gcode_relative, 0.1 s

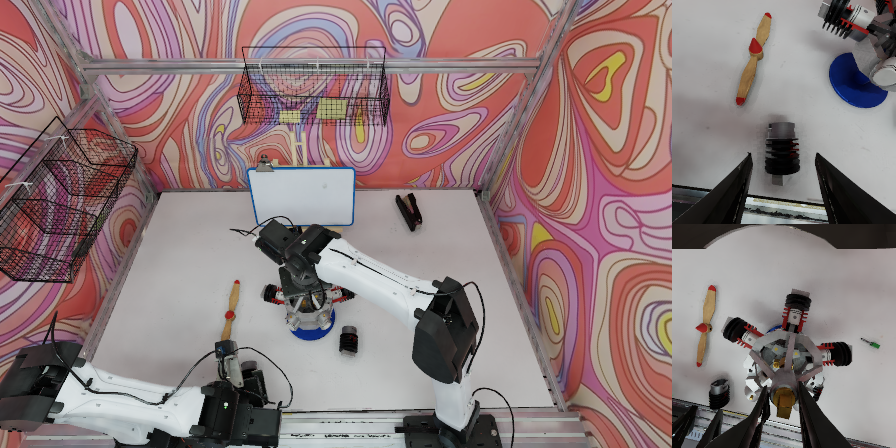R 274 8 176, 30 8 -95, 25 -97 0, 28. L 102 144 69, 65 4 -76, 20 -97 11, 61. Camera -124 -58 881, 64 0 -77, -1 -100 0

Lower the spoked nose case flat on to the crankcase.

T1 G91 G1 X0.0 Y0.0 Z-1.5 A0.0 B0.0 C0.0 S0.0
T2 G91 G1 X0.0 Y0.0 Z0.0 A0.0 B0.0 C0.0 S61.7
